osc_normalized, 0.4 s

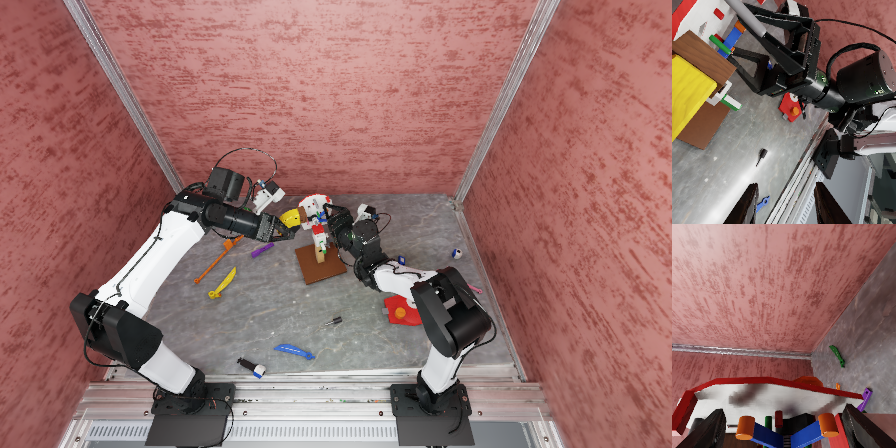R 444 -38 240, 82 57 -6, 4 -15 -99, 74. L 317 66 309, 11 -80 -58, -55 -54 64, 37. Camera -124 -60 889, 64 0 -77, 0 -100 0

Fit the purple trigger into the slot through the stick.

[0.000, 0.000, 0.006, 0.004, 0.000, -0.005, -0.66, 0.000, 0.000, 0.000, 0.000, 0.000, 0.000, 0.20]
